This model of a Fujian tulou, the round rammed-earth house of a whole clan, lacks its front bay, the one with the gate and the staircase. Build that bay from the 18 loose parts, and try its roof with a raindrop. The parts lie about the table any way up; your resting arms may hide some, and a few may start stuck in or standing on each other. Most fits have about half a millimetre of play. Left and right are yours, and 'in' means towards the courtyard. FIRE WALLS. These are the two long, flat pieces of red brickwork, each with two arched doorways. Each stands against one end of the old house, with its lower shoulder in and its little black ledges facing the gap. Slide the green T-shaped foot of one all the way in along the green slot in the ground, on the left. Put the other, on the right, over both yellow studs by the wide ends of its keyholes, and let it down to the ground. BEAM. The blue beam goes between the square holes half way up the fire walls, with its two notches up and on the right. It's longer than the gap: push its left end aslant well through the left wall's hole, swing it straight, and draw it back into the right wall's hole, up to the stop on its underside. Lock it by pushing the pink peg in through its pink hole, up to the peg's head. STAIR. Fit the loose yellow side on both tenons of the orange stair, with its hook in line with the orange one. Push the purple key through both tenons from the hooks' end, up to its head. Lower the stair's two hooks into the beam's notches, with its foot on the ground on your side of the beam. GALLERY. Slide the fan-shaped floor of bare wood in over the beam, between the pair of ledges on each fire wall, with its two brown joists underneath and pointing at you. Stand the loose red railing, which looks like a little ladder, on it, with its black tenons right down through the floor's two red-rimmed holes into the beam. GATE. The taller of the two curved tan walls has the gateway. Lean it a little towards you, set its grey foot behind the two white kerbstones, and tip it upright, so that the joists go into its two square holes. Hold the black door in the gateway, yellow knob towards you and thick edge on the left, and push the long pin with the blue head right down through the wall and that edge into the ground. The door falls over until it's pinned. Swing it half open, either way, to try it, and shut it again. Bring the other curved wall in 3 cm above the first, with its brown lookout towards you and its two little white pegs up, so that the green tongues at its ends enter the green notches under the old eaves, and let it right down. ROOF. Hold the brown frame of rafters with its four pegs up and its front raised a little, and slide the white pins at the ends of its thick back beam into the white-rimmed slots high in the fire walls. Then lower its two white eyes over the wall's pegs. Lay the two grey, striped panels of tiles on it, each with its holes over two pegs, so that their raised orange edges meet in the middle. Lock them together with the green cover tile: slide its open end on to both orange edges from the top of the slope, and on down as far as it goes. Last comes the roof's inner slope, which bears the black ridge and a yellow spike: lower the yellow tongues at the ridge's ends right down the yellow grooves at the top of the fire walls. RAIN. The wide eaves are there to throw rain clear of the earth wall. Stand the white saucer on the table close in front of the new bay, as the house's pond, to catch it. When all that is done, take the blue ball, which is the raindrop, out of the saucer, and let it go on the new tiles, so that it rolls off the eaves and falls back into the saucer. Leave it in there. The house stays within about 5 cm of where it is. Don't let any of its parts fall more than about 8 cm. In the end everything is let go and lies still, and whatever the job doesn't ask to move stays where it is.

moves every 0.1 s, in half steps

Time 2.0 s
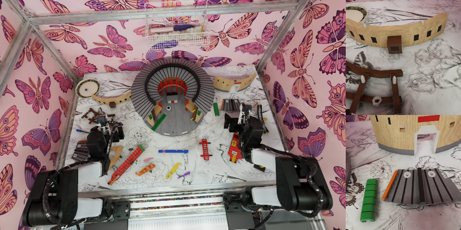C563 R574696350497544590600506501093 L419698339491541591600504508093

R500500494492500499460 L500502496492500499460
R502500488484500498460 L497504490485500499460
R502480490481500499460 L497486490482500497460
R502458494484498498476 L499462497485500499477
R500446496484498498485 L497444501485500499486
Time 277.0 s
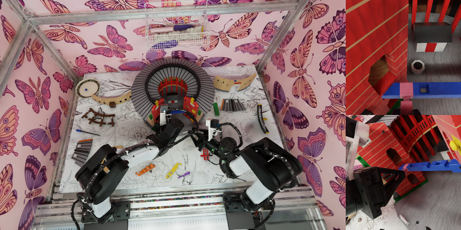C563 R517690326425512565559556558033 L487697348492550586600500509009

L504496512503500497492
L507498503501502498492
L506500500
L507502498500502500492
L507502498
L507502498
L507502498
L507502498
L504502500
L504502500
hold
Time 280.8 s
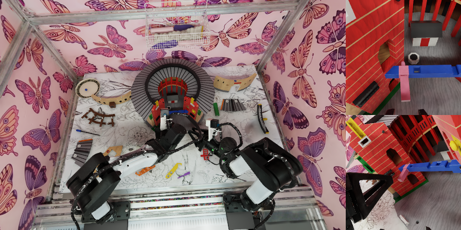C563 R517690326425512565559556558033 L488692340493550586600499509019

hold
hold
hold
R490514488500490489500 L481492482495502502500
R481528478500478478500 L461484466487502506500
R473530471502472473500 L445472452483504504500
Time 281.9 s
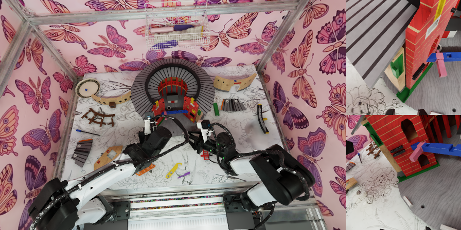C563 R512693322418526551557543570033 L473680328492557581600502508019

R471520463504466472500 L437488451477508504500
R470522461504466472500 L433490451476510506500
R472520462504468472500 L434492454474512505500
R474522462504468472500 L433492456474514505500
R475522463504468472500 L433494458473516505500
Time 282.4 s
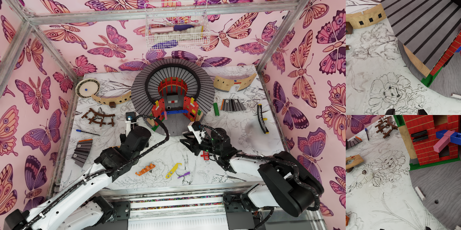C563 R506694318415537538550532581033 L458672321494564577600501508019

R477520464505468474500 L436498459474516505500
R476518461505466474500 L438496460474516505500
R476516461505466474500 L442494461475518504500
R475512463505466474500 L442490466476518502500
R476512461505466474500 L445476471481516499500
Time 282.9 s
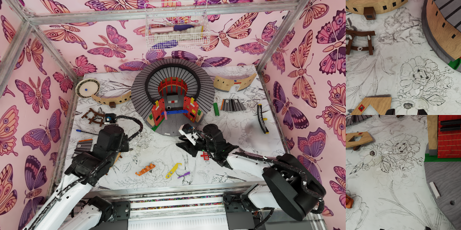C563 R501695314416548526540521589033 L440669314493573568600503507019

R477514459506466472500 L447464476486516497500
R479514460505468474500 L454464481489514496500
R478514462506466472500 L453462482491512495500
R479516464506466468500 L452460484494510493500
R486518469504472472500 L467466490498510495500
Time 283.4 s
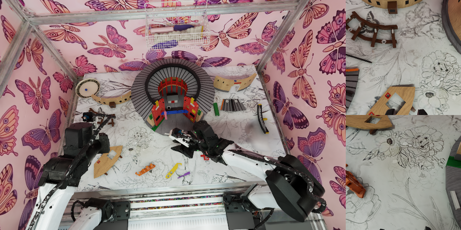C563 R495693309420558514524511597033 L425663311492576564599502510019

R485526465503470469500 L473466488500510496500
R487538461503468463500 L475466486500512496500
R479536458505462459500 L484470492500510496500
R478530457507460458500 L498476499501512496500
R482532457506460455500 L518486504501514496500
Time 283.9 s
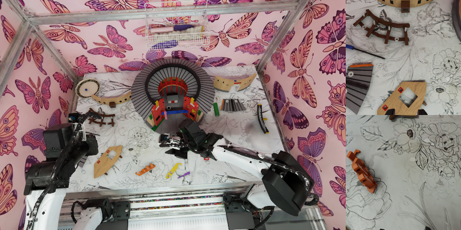C563 R488693304429571502505501600033 L419659307492577563599502511019

R487536455504460455500 L517488506501512496500
R491538456505460453500 L514486509503510497500
R493538455505460453500 L511486511503508497500
R493536455505458453500 L509488510503506497500
R496534454506458451500 L507492509
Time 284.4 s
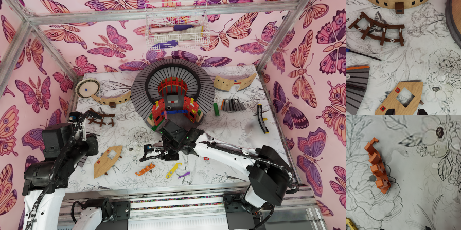C563 R480694298447584493480495598033 L420658308495577564600501507019

R497532456505460453500 L504498506
R498532454505460453500 L500498504
R500530461503466458500 L499498502
R504528467501472464500
R508528473500478470500
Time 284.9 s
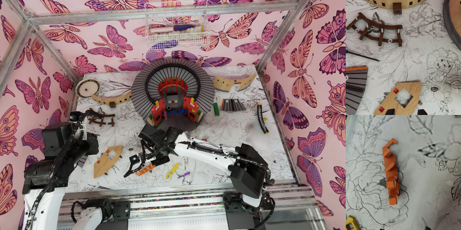C563 R473695293464593490460494592033 L421658308496577564600500507019

R510526478498484476500
R508524479498486478500
R505522481497486480500
R503522480499486480500
R504524478499486480500
